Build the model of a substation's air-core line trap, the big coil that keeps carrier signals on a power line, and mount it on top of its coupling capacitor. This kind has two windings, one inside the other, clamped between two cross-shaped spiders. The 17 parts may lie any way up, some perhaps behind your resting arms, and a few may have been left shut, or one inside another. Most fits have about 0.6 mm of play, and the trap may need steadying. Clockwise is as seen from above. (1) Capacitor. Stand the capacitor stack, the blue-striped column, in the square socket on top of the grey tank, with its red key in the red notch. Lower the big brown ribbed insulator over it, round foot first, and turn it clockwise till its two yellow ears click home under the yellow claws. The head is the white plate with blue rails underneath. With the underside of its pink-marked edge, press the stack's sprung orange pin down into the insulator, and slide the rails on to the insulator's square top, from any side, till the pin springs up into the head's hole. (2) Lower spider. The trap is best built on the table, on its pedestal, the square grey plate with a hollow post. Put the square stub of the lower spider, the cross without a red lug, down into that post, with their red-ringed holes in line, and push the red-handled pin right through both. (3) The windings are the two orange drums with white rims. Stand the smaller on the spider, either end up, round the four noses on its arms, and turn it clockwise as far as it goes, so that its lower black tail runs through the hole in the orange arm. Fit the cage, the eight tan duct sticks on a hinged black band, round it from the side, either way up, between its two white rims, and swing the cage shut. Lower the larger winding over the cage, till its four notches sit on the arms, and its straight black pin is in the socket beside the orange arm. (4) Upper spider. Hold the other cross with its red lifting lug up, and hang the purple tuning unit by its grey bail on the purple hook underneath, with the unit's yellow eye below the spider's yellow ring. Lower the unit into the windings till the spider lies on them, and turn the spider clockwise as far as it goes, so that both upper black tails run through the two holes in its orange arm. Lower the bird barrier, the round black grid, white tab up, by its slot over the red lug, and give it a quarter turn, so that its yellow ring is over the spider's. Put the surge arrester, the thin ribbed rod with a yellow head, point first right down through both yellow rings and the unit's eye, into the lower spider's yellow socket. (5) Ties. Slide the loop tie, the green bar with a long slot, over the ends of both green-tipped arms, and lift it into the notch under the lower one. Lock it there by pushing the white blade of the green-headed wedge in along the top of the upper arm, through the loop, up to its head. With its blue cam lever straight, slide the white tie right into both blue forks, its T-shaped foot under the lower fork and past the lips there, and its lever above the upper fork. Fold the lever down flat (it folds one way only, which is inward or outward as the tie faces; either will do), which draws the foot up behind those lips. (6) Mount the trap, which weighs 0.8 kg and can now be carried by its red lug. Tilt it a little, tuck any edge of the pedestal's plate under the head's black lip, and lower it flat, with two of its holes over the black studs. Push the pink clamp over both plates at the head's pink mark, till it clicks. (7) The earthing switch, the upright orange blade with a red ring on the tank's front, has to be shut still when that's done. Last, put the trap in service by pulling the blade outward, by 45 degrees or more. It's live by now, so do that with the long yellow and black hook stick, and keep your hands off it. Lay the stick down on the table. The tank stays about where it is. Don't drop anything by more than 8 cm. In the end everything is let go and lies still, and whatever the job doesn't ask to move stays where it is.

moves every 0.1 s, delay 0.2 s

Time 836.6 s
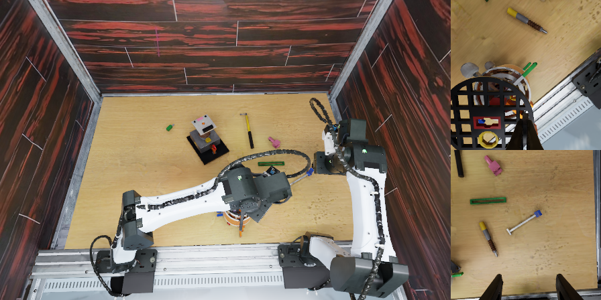C559 R581681343501593537600500497051 L524685312518596522576500435006

L499502500
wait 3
L499502500
L500502500
hold
L500502502
L500502503
L500502503
L501502503
L501502502
L501502502
L501502502
L501502502
L500502502
L500503502
L500503503
L501503502
L501503502
L501503502
L500503503
L500503502
L501503501
L501503501
L501503502
L501503502
L501503501
L501503501
L501503501
L501503501
L501503501
L501503501
L501502501
hold
hold
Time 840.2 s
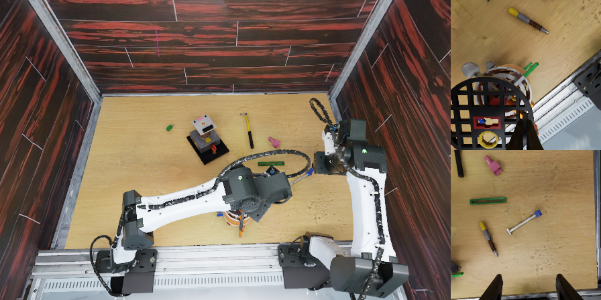C559 R581681343501593537600500497051 L524685312518596522576501435006

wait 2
L500501501
L500502501
L500503500
L499505500
L499506500
L498506500
L497504499
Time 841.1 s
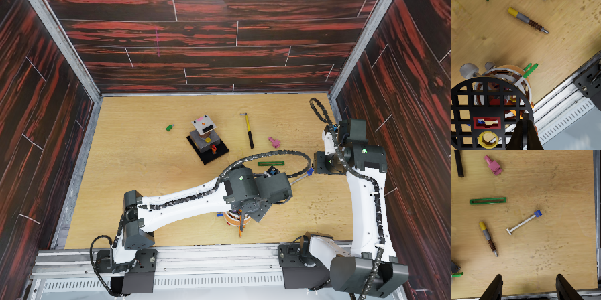C559 R581681343501593537600500497051 L524686313518596522576501435006

L497504499
L497504498
L497505498
L497504498
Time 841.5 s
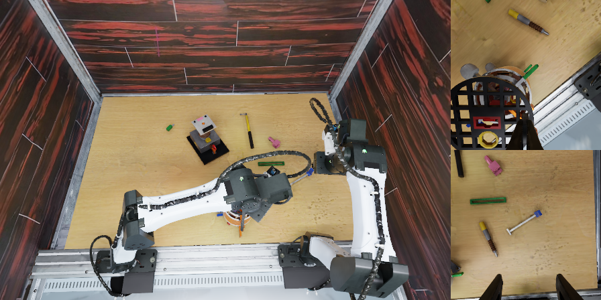C559 R581681343501593537600500497051 L524686313518596523576501436006

L497504498
L497504498
L497504498
L497504498
L497504498
L497504498
L497504498
L497504498
L497505498
L497504498
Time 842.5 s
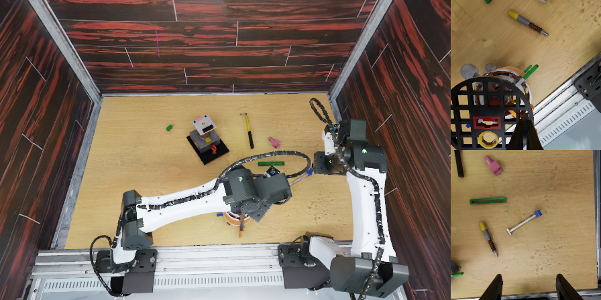C559 R581681343501593537600500497051 L524686313519595523576501435006

L497505498
L495504499498502503494
L493503500498504504494
L493503497497500505494
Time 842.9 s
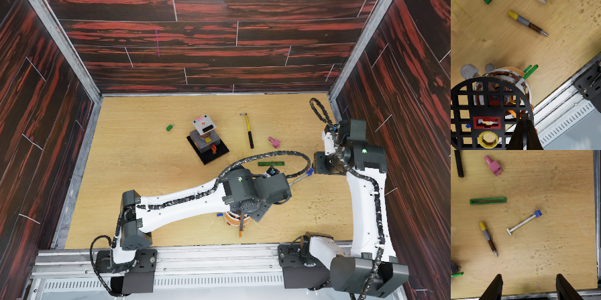C559 R581681343501593537600500497051 L524686313519595523576500435006

L494504494495496505494
L493503497496498504494
L494503501498501503494
L493503501498503503494
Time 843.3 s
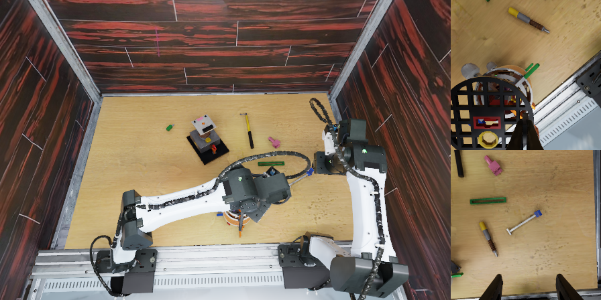C559 R581681343501593537600500497051 L523686313517596522575502434006

L494503498497499503494
L494504494497495503494
L494504493496494503494
L494503495497496503494
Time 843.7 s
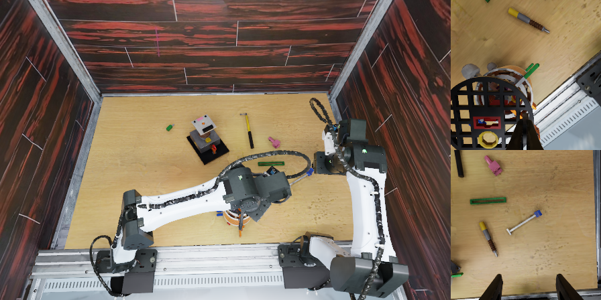C559 R581681343501593537600500497051 L523686313517596522575502434006

L493503498497499503494
L493504498498500503494
L494503497498500503494
L494504497498500503494
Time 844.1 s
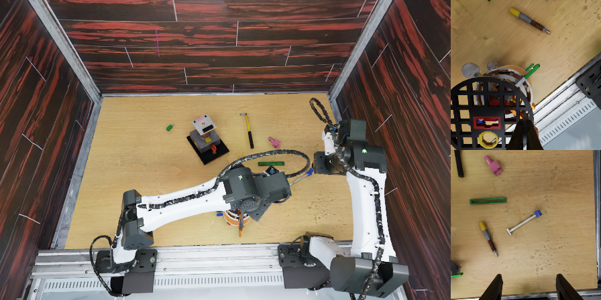C559 R581681343501593537600500497051 L523686313517596522576501435006

L494504497498500503494
L494504497497500503494
L494503497498500503494
L494504497498500503494
L494504497497500503494
L494504498498500503494
L494504497498500503494
L494504497497500503494
L494504497497500503494
L494504497498500503494
L493504497498500503494
L494504497498500503494
L494504497497500503494
L495503494497503501494
L496502491496506499494
L500501496497501498494
L505500501498496498494
L502501496497499499494
L499502491496504500494
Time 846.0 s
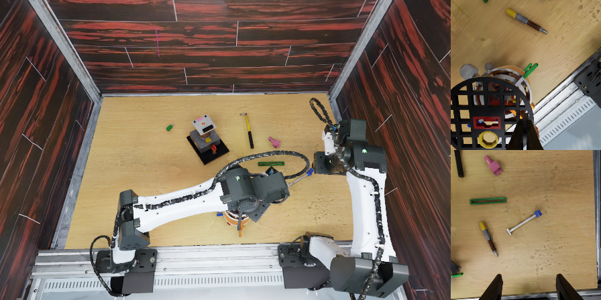C559 R581681343501593537600500497051 L523686313520596522574500433006

L498502490496505501494
L500501494497501500494
L502501498497498500494
L504501500498495499494
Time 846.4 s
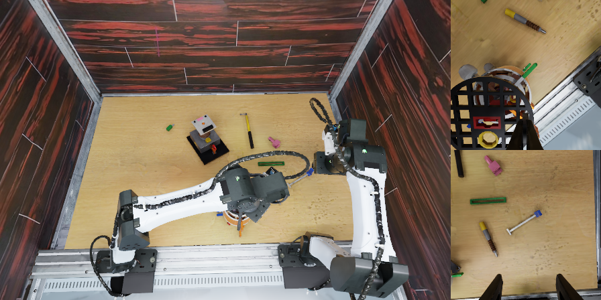C559 R581681343501593537600500497051 L524686312520596521574499432006

L505500502498494499494
L504501499498496499494
L502501496497499500494
L501501494497501500494
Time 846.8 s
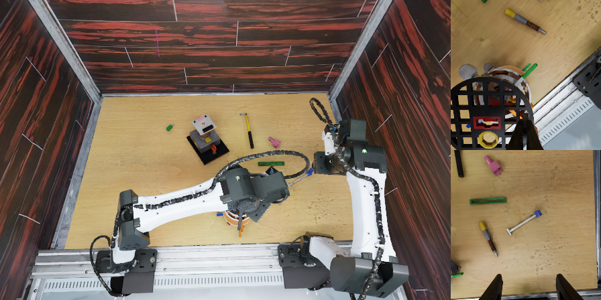C559 R581681343501593537600500497051 L524686313520596521575499434006

L501502494
L501501494
L501501494
L501502494
L501501494
L501502494
L501502494
L501502494
L501502494
L501502494
L501502494
L501501496
L501501496
L497502499499502502494
L493504502500503505494
L494504498499499505494
L496504493498495504494
L494504497499498504494
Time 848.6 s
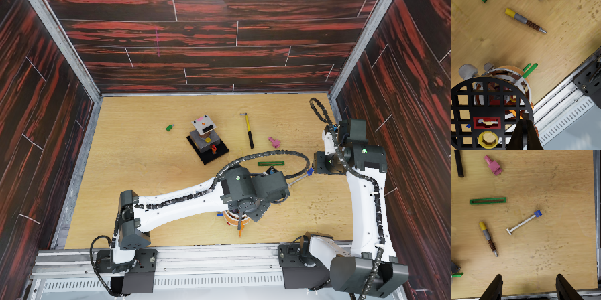C559 R581681343501593537600500497051 L524686312520596521574499433006

L492504502500501504494
L491505503501503505494
L493505499500500505494
L494505495499497504494
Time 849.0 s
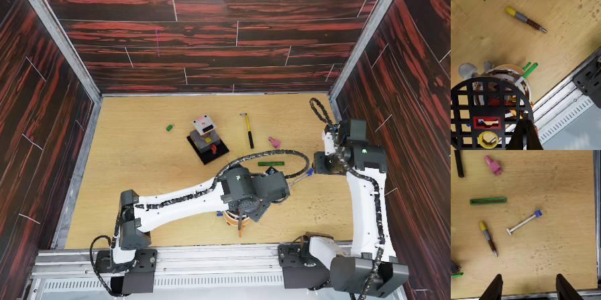C559 R581681343501593537600500497051 L523686312519596520575499434006

L495505493498494504494
L493504497499496504494
L492504500499499504494
L493505500500500504494
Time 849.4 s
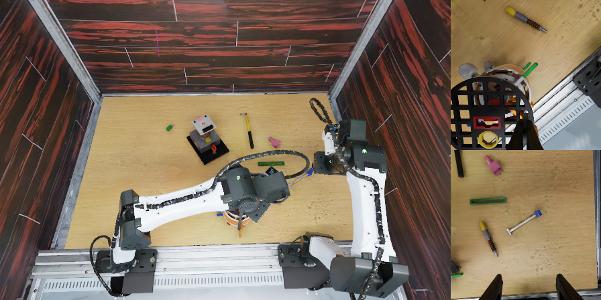C559 R581681343501593537600500497051 L523686312519596520575499434006

L493505500500500504494
L493505499500500504494
L493505500500499504494
L493505500500499504494
L493505500500500504494
L493505500500500504494
L493505500500500504494
L493505499500500504494
L493505499500499504494
L493505500499499504494
L493505500500500504494
L493505500500500504494
L493505499500500504494
L493505499500499504494
L493505499499499504494
L493505500500500504494
L493505500500500504494
L493505499500500504494
L493505500500500504494
L493505500500499504494
L493505500499499504494
L493505500499500504494
L493505499500500504494
L493505499500500504494
L498503497501502501494
L504501496502504498494
L499502502502499500494
L495502508503493502494
